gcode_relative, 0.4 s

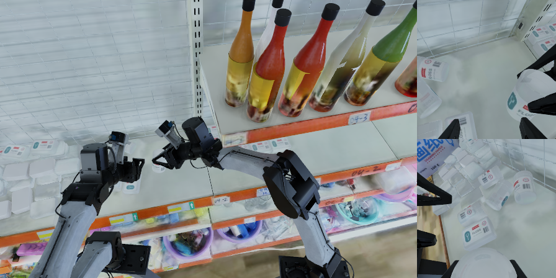R 306 209 126, -1 89 -45, 88 -21 -44, 48. L 269 281 155, 74 -22 -64, -16 -97 16, 60. Camera -112 27 885, 55 2 -83, 7 -100 2

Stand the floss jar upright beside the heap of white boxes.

T1 G91 G1 X-20.9 Y2.9 Z-16.3 A-6.2 B-11.5 C0.9 S4.3
T2 G91 G1 X15.9 Y23.8 Z-12.3 A1.0 B10.5 C12.4 S59.9
